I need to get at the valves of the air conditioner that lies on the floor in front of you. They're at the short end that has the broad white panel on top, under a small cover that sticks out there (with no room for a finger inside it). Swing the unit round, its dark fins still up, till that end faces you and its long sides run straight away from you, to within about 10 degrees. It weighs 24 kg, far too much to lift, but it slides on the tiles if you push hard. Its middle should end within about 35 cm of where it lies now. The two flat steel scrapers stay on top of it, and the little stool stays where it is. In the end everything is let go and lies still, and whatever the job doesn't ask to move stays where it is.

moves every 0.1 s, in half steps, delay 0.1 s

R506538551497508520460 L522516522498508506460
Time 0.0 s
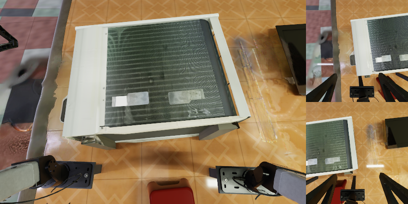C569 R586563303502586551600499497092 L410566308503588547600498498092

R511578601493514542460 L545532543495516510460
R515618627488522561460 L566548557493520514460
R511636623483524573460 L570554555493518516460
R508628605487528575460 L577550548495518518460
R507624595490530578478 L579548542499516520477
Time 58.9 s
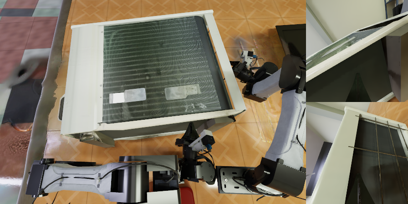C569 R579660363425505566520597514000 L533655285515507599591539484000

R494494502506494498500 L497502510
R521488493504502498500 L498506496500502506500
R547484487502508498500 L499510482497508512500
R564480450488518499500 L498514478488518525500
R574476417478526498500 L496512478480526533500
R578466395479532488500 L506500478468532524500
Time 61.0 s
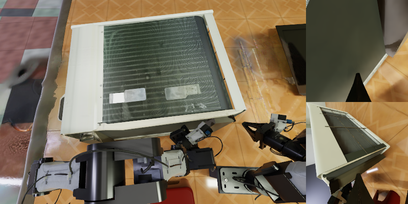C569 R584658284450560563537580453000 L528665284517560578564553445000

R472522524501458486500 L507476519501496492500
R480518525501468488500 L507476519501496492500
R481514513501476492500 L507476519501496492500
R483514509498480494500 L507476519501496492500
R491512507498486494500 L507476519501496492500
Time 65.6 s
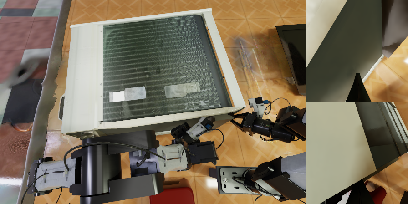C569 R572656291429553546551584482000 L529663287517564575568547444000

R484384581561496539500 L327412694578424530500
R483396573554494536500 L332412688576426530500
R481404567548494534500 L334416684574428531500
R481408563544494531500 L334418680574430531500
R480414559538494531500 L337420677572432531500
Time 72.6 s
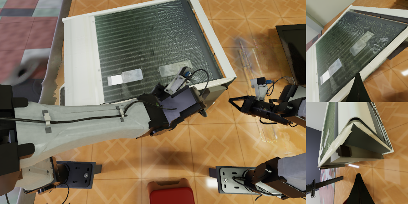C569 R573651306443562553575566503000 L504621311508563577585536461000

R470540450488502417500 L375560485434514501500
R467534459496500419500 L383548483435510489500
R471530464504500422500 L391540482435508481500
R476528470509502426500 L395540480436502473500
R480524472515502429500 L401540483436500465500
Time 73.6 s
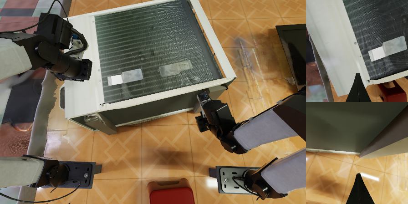C569 R547661297494581558594486530000 L434624323506595531599497489000

R514484577533536482500 L435516533478486422500
R535482569525536492500 L439520546486488419500
R542484559518534495500 L441520566496490419500
R545488543514528497500 L442522578508492422500
R542490533510524497500 L440522584515492427500
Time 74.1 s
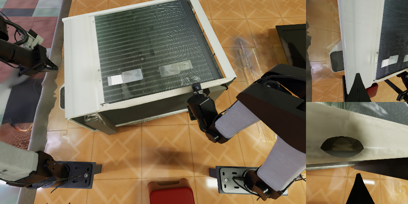C569 R545661311511570571595471513000 L400624332534591525589460523000

R538492523508520497500 L438520586525494436500
R535492521508520499500 L435518592530496442500
R527494512506516496500 L466560578522500447500
R522494508506512496500 L499606564512506451500
R518494503506510496500 L539650543497510452500
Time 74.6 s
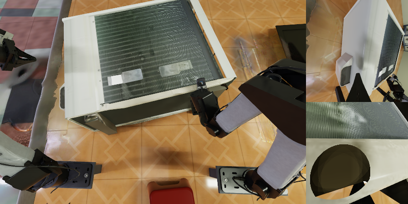C569 R549661316516568571596472506000 L374630346549578540572438532000

R518494501506510496500 L560670532491514453500
R518494501506510496500 L571672521491514457500
R518494501504510496500 L577668518491514461500
R518494501504510496500 L594630507493514463500
R518494501504510496500 L608598498494514466500
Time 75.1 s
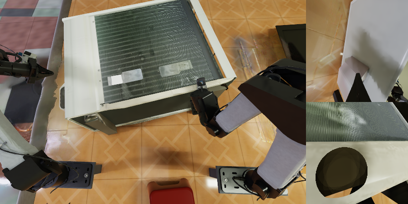C569 R549661316516568571596472506000 L373662348560574530563433539000

R518494501504510496500 L615560494496516468500
R518494501504510496500 L615544488496514468500
R518494501504510496500 L612542482494512468500
R518494501504510496500 L610540476492512465500
R516496501504510496500 L600532481494510468500
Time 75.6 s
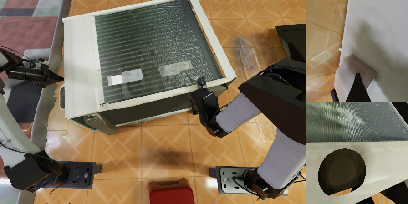C569 R549660316516568571596471505000 L380670346565572523561432541000

R510496499504506498500 L595528483496510470500
R506498498 L591528485498508470500
R504500498 L585524490500508472500
L579520496502508472500
R502500498 L576518498502506474500
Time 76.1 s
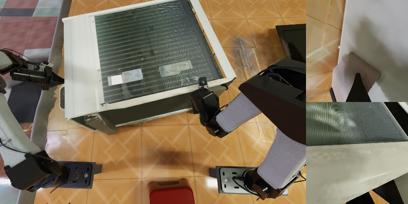C569 R551660316520567572595470502000 L384671343567572520560432543000

R502500498 L576518500504506474500
R502500498 L576518500502506474500
L574514499502506474500
R502500498 L574514501504506474500
R502502496 L572514503504506474500
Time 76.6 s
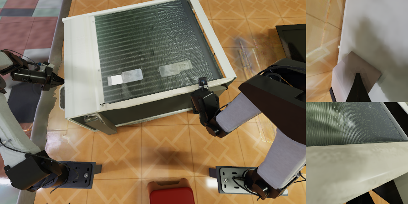C569 R551660316520566572595470501000 L384672343567571519560432543000

R502502496 L574514501504506474500
R504504494 L572514503504506474500
R502502494 L572514503504506474500
R502504494 L572516503504506474500
R504504494 L572516503504506474500
R504504494 L572516503504506474500
R502504494 L572514503504506474500
R502504494 L572514503504506474500
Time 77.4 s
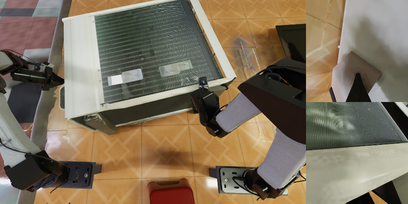C569 R551660317520566573596471501000 L384672343568571519559432543000

R502502494 L566516501504506476500
R502502494 L556518496504504478500
R502502494 L552518496502502478500
R502502494 L553518494502502478500
R502504494 L552516496502502478500
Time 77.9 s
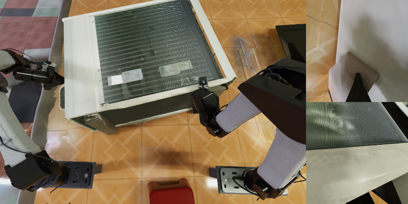C569 R551660317520566573596471501000 L387671343569570519559431542000

R502502494 L552516496502502478500
R502502494 L550516496502502478500
R502502494 L550516498502502478500
R502502494 L550516498504502478500
R502502494 L550516498504502478500
R502502494 L550516498504502478500
R502502494 L550516496502502478500
R502502496 L550516496502504478500
R502502496 L550516498504504478500
L550518498504502478500
L550516498502502478500
R500500500 L500500500500500500500
hold
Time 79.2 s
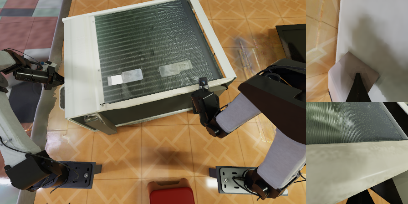C569 R551660316520566572596471501000 L387672343569570518559431541000

L508500503
L514494507504500494500
L519490511505500490500
L519490511505500490500
L522494524509500487500
L526496534513500485500
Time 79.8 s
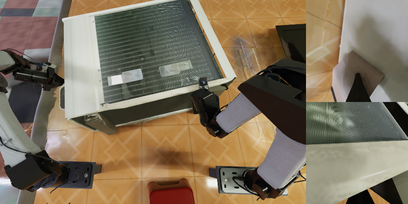C569 R551660316520566572596471501000 L385673342566573516562434542000

L539500549518500475500
L555512550519500465500
L572520531511502465500
L585520512504508470500
L580512498500508474500
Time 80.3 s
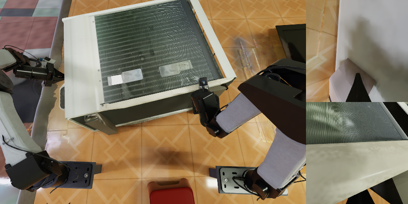C569 R551660316520566572596470501000 L386672350570568523558428537000

L571508487496506476500
L560510476494502477500
L554512470494502477500
L545504481497502480500
L541498491499502482500
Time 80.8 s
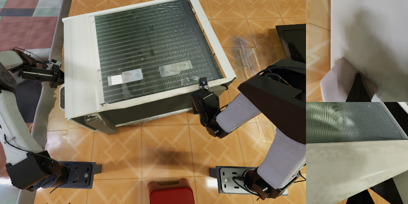C569 R551660316520566572596470501000 L391673348573565520556426538000

L541498491499502482500
L541498491499502482500
L541498491499502482500
L541498491499502482500
L541498491499502482500
L541498491499502484500
L539498491499502484500
L539498491497502484500
L539498491497502486500
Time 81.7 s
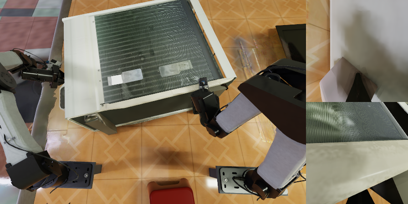C569 R551660316520566572596470501000 L391673348574564521555425538000

L539498493497502486500
L539498491497502486500
L539498491497502486500
L539498491497502486500
L539498491497502486500
L539498491497502486500
R504500502 L538498497499502488500
R508498503502502498500 L536498503501502490500
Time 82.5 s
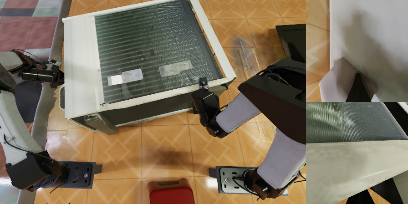C569 R551660316520566572596470501000 L391673348574564521554425537000

R524494506504510494500 L561508488493506483500
R537488509507516490500 L584516474485508479500
R561480514511526483500 L618528450474514470500
R585470518518536475500 L656540425461520463500
R607460522520546469500 L681548405451524456500
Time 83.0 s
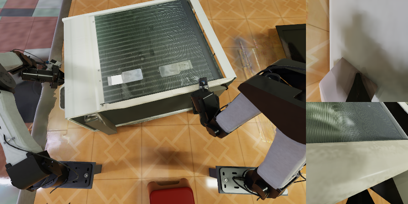C569 R551660316520566572596470501000 L391673348574564522554424537000

R627452521525554462500 L711556381439528451500
R639446520527560460500 L724558366434530447500
R651442517527564456500 L739562353426530444500
R649442513527564454500 L739564351428530445500
R500500500500500500500 L500500500500500500500
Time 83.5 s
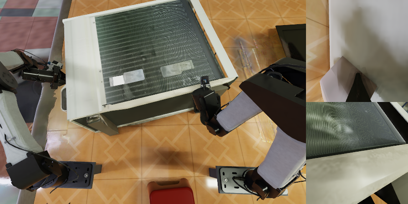C569 R553659317523565573595469498000 L393673346576563517553425540000

L500500500500500500500
R508498503 L506502500494502498500
R508498503 L506502502
R508498503 L508506503
R508498503 L508514503
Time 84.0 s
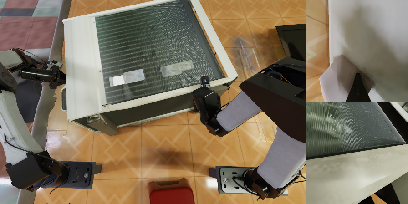C569 R553659317523565573595469497000 L393672345576563516553426541000

R508498503 L508514503
R508498503 L508514503
R512500499502504498500 L518522499498502496500
R516504495502506496500 L528528496496504496500
R530498498505512492500 L551538482489506489500
R546492501507518488500 L572546469483510485500
R568484505511528483500 L606556444470514478500
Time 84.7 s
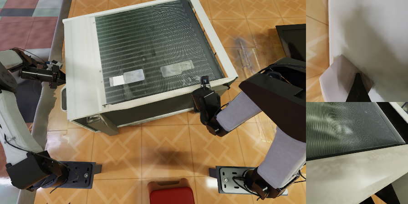C569 R553659318523565573595469497000 L393672345576563516553426541000

R590474509516538475500 L640568418458518471500
R610464510520548469500 L666576396446522464500
R630454509525556464500 L692580372435526459500
R642448510527560460500 L707582357429528457500
R652444509527566456500 L720586344421530452500
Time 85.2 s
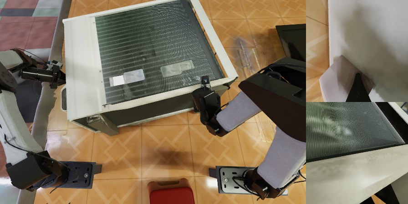C569 R553659318523564573595470496000 L393672345576563516553426541000

R500500500500500500500 L500500500500500500500
R500500500 L500500500500500500500
R508498503 L506502500
R508498503 L506502500
R508498503 L506504500
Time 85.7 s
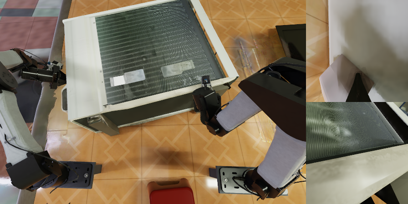C569 R554659318524564573595470495000 L393671345576563515553426542000

R508498503 L508512503
R508498503 L508512503
R514502497496498496500 L516522499
R519506491490494495500 L526532498496502496500
R534498496495502490500 L543538485491506491500
R550490500501512486500 L560544474485508489500
R580476504510526479500 L586554454475512482500
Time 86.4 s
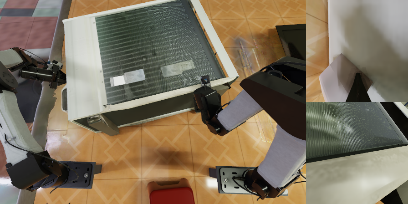C569 R554660318522565572595470499000 L393671345576563514553426542000

R608462508514540471500 L613564434464516475500
R632452508519552463500 L634572416456518471500
R654440509523564456500 L658580399446522468500
R668432508528570450500 L668580390442524466500
R680424505530576446500 L679584379438526463500
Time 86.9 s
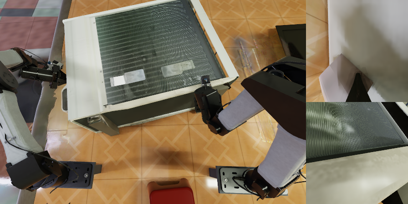C569 R554660318521566572595470499000 L394671345577563514553426542000

R682422503530578442500 L680582373436526463500
R679420499530578442500 L676580372436526463500
R673420497530574444500 L670574372438524465500
R500500500500500500500 L500500500500500500500
R500500500500500500500 L500500500500500500500
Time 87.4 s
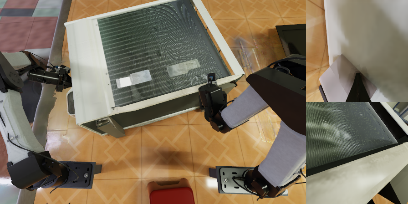C569 R561658320531562572593464491000 L400674341580559507550427546000

R498502500 L502502502
L504504502
L504506502
L506512504
L506514504
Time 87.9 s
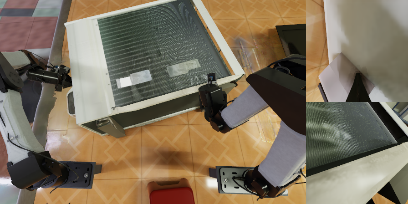C569 R561658320532562572593464490000 L400673340581559506550428548000

L506514504
L506512504
R504508498500494502500 L512514497
R509514493498486502500 L517516491498502498500
R522506496500492498500 L534522480492506493500
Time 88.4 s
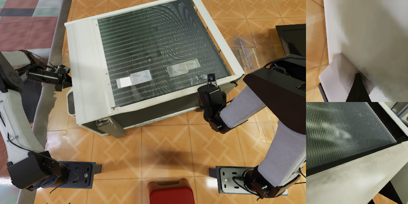C569 R561658320532561573593464489000 L400673340580559506550427547000

R536498501498502494500 L550524472485508491500
R562484506505518486500 L574532453477512486500
R585470512511532481500 L599540435467516482500
R607458514516544473500 L620546417460520477500
R627446515520554467500 L640552400452524474500
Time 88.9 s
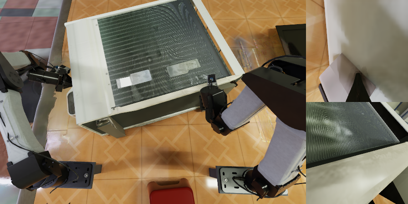C569 R561659320529561574593465492000 L400673340580559506550427547000

R639438514525560466500 L650554391446526472500
R651432515527566462500 L659556379442528470500
R654428511527568460500 L661558375440528470500
R652426509527570458500 L659558375440528470500
R646424507527566460500 L655556377442524470500
R638424504527562462500 L647552378448522472500
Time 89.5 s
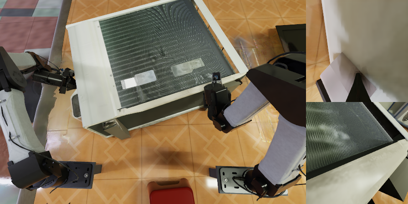C569 R567658322537558572591462484000 L406674336583556498549429551000

R622432503524552468500 L639548382452520474500
R608440502522544472500 L633544385451520478500
R500500500500500500500 L500500500500500500500
L500500500500500500500
R506496502 L506502502
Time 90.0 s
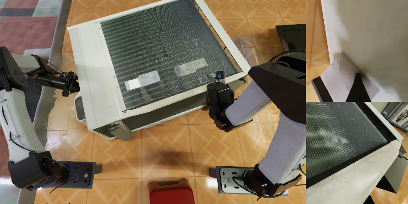C569 R571657322541556572589459480000 L409675333584554497547429553000

R506494502 L506502504
R506494502 L506508504
R506494502 L506514504
R506494502 L506516504
R506494502 L506516504
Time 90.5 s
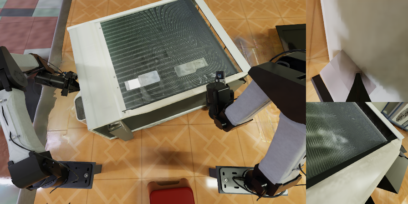C569 R571657322541556572589460480000 L409674333585553495547430555000

R510506499504504506500 L512512501504504506500
R514518497507506517500 L518510495507506515500
R522512500507510513500 L533510482499508508500
R528504502505512508500 L550498474486510499500
R541488509510518501500 L575506455475512490500
R553480514512524495500 L601512437467514484500
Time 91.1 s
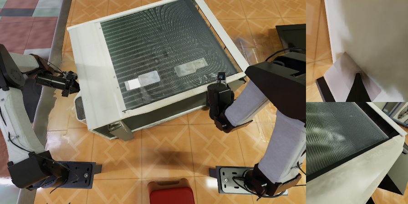C569 R571658322540556573591465478000 L409676333581558497552431551000

R565472517517528493500 L620514421459518479500
R577462522521534491500 L639518402450520474500
R582458524521538489500 L650520391446520470500
R588454524523540488500 L659520381440522468500
R586450524523542486500 L659522377440520468500
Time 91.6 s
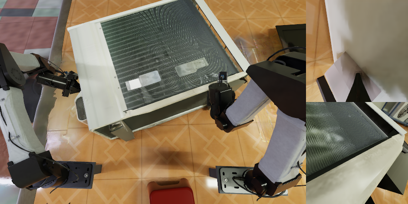C569 R572658323540556572591466476000 L410676332581559494553432551000

R585448522523540484500 L657522377440520468500
R500500500500500500500 L500500500500500500500
L500500500500500500500
R504498502 L506500500
R504498502 L506500500
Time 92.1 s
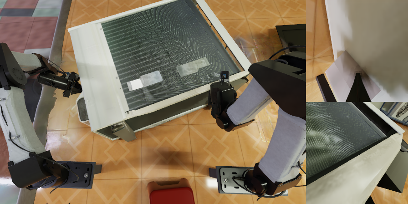C569 R573658323541556572591466474000 L411675331581559492554433552000

R504498502 L506502500
R504498502 L506506502
R504498502 L506506502
R508504499503504508500 L514502501506500502500
R512512495505506516500 L522498502512498507500
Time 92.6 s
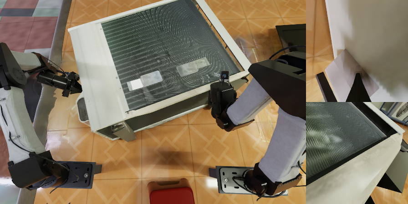C569 R573658323541556572591466474000 L411675330581559491554434552000

R520506499507508515500 L539496487502500502500
R526500504507510509500 L554490476488502493500
R539488509510516501500 L581498458477506484500
R551478516514522497500 L607502440468510476500
R563468521516528495500 L626502425462512471500
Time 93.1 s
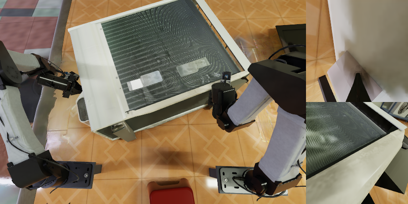C569 R573658323539556573592472472000 L411675330578563495557434549000

R574460525521534491500 L645504406454514467500
R580454528523536490500 L656504395449514462500
R586450530525540488500 L667506384443514460500
R584448528525540486500 L667506382441512458500
R500500500500500500500 L500500500500500500500
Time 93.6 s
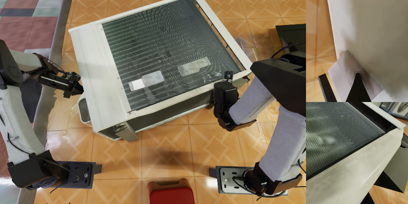C569 R575658324540556573592473471000 L412675329577563492558435549000

L500500500500500500500
R504498502 L506500498
R504498502 L506500498
R504498502 L506502500
R504498502 L508504501
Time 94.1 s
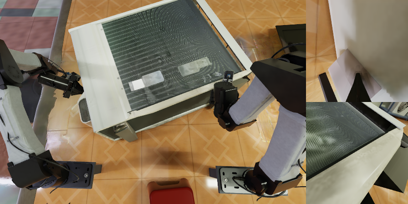C569 R575658324540556572592473471000 L412675329577563491558436550000

R504498502 L508506503
R504498502 L508506503
R508502499503504508500 L516500503
R512506495505504516500 L524496506496502496500
R524500498507510513500 L541498491491504491500
R534494502508514507500 L558504476485506487500
